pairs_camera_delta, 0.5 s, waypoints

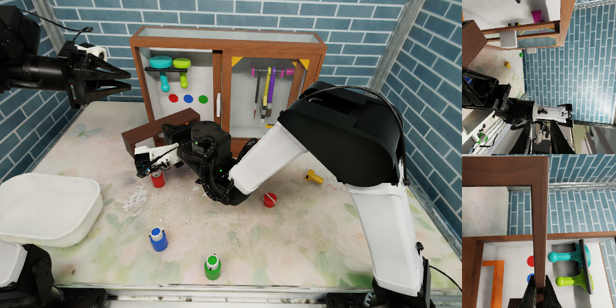R -160 -62 585, -66 -53 53, 5 -74 -67, 8. L -202 -138 446, 94 0 33, 23 -70 -67, 21. Camera 522, 3 -74 -68

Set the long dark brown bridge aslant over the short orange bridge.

R: position x=-3 y=+1 z=+28 rotation rx=-0.7 ry=+3.0 rz=-1.2 grip=-8 | L: position x=+0 y=+0 z=+0 rotation rx=-0.1 ry=+0.0 rz=+0.0 grip=+1
